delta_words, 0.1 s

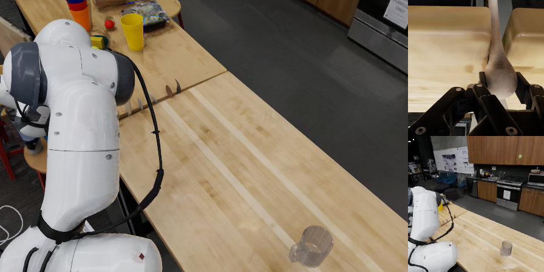R -365 878 850, 58 73 37, -55 1 84, 40. Camera 919, 0 75 66, 100 0 0

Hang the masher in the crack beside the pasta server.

R left 4 down 7 tipleft 2 close 40
